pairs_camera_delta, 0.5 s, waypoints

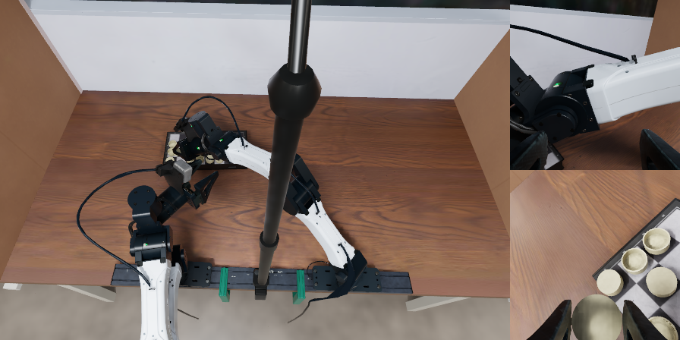R -256 -72 1034, -78 5 62, 55 -42 72, 29. L -127 0 786, 66 -64 40, 75 52 -41, 58. Camera 996, 1 -51 -86

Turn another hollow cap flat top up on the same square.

R: position x=-13 y=+5 z=+37 rotation rx=+12.9 ry=+10.3 rz=-5.3 grip=-6 | L: position x=+0 y=+0 z=-1 rotation rx=-0.2 ry=+0.2 rz=+0.1 grip=-1
